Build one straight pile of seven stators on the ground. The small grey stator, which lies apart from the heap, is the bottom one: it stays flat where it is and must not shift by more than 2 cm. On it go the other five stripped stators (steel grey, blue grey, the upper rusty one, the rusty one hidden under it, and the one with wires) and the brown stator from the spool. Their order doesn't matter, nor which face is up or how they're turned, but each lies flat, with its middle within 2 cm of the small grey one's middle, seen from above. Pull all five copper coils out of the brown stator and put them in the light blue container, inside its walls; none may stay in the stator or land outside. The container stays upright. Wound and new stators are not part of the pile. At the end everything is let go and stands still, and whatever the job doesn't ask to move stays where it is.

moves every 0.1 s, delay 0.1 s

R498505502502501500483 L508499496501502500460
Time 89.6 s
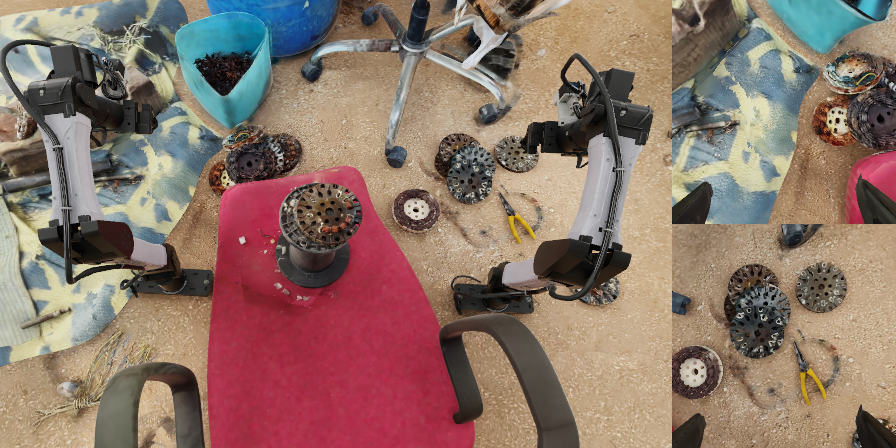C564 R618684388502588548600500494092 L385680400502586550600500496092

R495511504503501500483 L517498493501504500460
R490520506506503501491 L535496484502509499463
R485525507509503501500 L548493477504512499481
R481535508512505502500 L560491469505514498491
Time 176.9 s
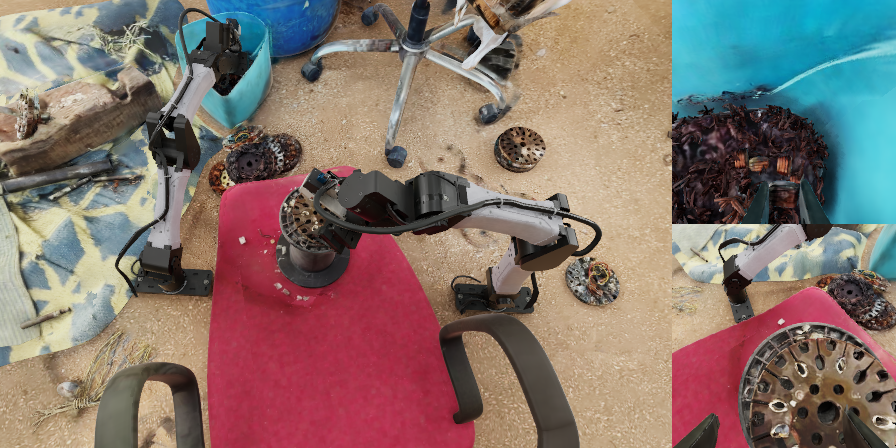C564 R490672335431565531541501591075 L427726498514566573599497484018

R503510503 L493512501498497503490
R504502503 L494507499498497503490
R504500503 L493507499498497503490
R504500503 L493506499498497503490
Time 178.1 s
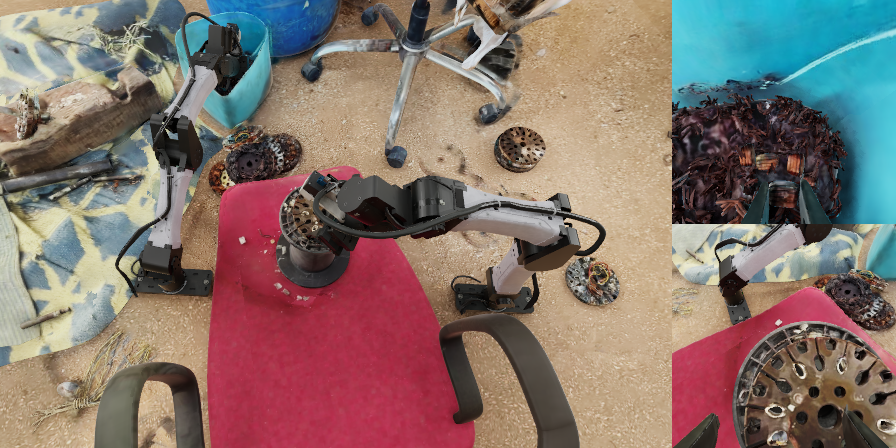C564 R490674336431565533543500590075 L425731499510569572599499487018

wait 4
R499508500500500498500 L500498500500500500517
R499514500499500495500 L500498500500500500517
R499519501499500493500 L500489498501500500514
R499523501499500492500 L500480496503500499500
R497524501499500492500 L499460491506500499500
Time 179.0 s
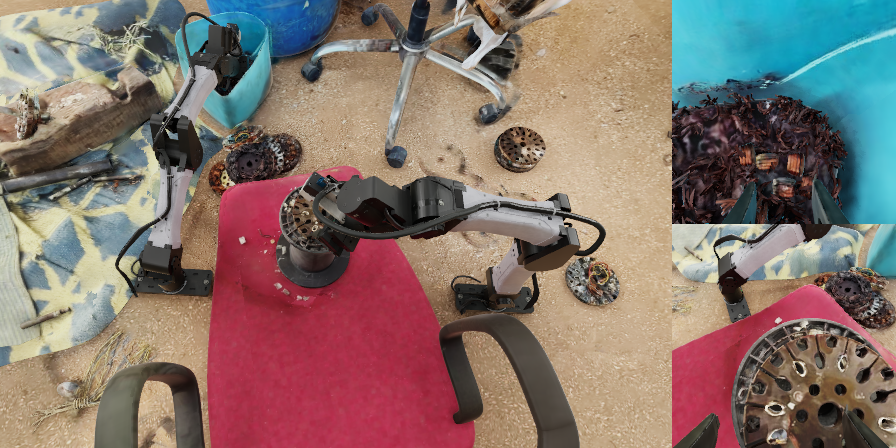C564 R490675336432566533543500590075 L425731499510569572599499487034

R498525501499500491500 L498440487508500498500
R498525501499500491500 L497413482512500497500
R498523501499500492500 L497397478515500497500
R499518501499500494500 L494404467514500497500
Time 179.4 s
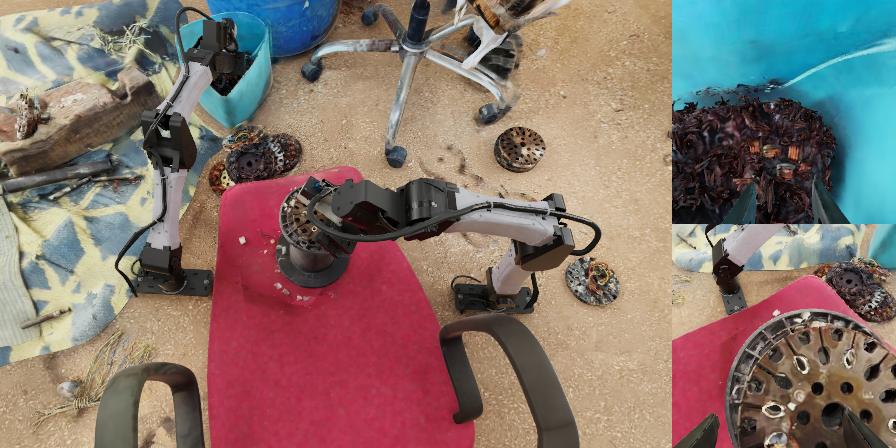C564 R490678336435569532543498590075 L424719495510566574599499487034

R499516501499500495500 L492418459511500498500
R499515501499500495500 L491443456506500499500
R499514501499500495500 L491459459504500499500
R499514501499500495500 L493473467
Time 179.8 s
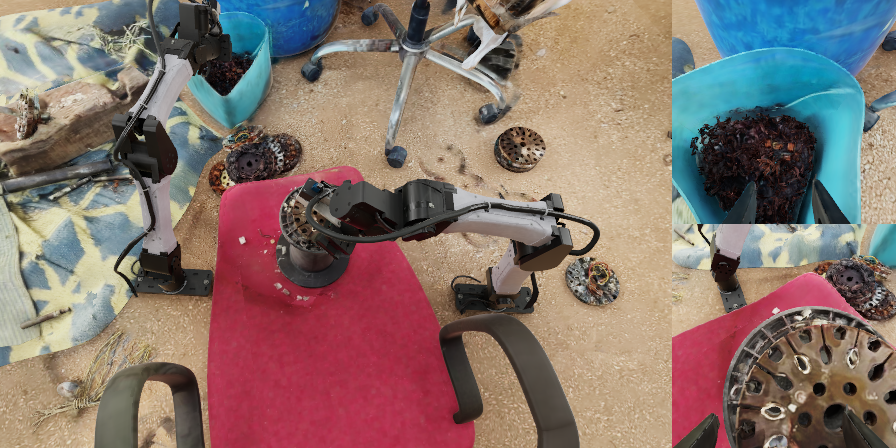C564 R490679336436570532543498590075 L421695483512558581599498487034

R499513501499500495500 L495481474
R499511501499500497500 L497485484
R499506500 L499488491
R500503499 L500489494
